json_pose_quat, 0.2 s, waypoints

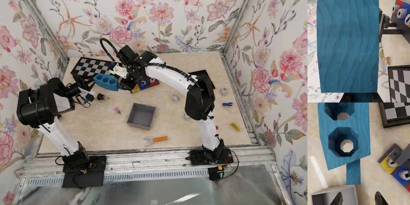R 329 89 195, 25 44 -86, 88 -47 2, 41. L 402 265 172, 58 -82 -1, -1 1 -100, 24. Camera -183 -39 834, 53 0 -85, -5 -100 -3
{"right": {"position": [0.329, 0.089, 0.195], "rotation": [0.128, -0.825, -0.501, -0.230], "gripper": 0.041}, "left": {"position": [0.402, 0.265, 0.172], "rotation": [0.210, -0.218, 0.677, -0.670], "gripper": 0.024}}

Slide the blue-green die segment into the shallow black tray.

{"right": {"position": [0.323, 0.095, 0.214], "rotation": [0.151, -0.811, -0.510, -0.244]}, "left": {"position": [0.401, 0.265, 0.172], "gripper": 0.000}}
